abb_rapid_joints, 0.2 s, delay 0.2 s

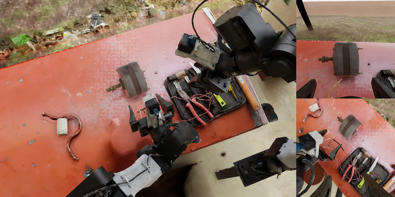R joints 31 79 90 -68 -10 -17, 267 -116 279, 36 42 -83, 77 -63 2, 55. L joints -67 108 48 28 -68 -30, 295 11 116, 98 7 -19, 7 -100 0, 91. Camera 48 89 826, 34 -12 -93, -34 -94 0
T_ROB_R: MoveAbsJ [30.7,79.3,89.8,-68.2,-10.1,-17.2], vmax, fine, tool0;
T_ROB_R: g_MoveTo 55.0;
T_ROB_L: MoveAbsJ [-67.1,107.8,47.7,27.8,-68.3,-30.3], vmax, fine, tool0;
T_ROB_L: g_MoveTo 90.8;

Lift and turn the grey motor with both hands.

T_ROB_R: g_MoveTo 55.4;
T_ROB_L: MoveAbsJ [-67.5,106.1,46.1,28.6,-67.8,-30.8], vmax, fine, tool0;
T_ROB_L: g_MoveTo 91.7;
